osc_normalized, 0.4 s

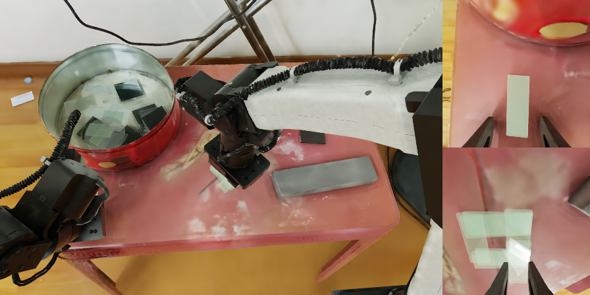R 252 -56 27, -1 0 -100, -77 -63 1, 22. L 201 219 14, 45 3 -89, 5 -100 -1, 50. Camera 10 3 582, 48 -6 -87, -7 -100 3

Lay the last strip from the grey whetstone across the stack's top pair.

[0.003, -0.002, 0.003, -0.003, 0.003, 0.000, 0.65, 0.000, 0.000, 0.000, 0.000, 0.000, 0.000, -0.08]
